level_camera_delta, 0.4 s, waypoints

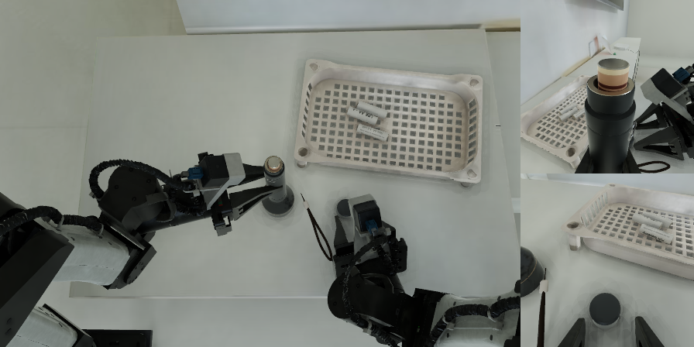R 101 831 200, -20 44 88, 97 -2 23, 42. L -19 722 230, 97 6 25, 25 2 -97, 21. Camera 853, -4 95 32, 100 5 0

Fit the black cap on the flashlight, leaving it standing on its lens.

R491504517501499503500 L500500500500500500479
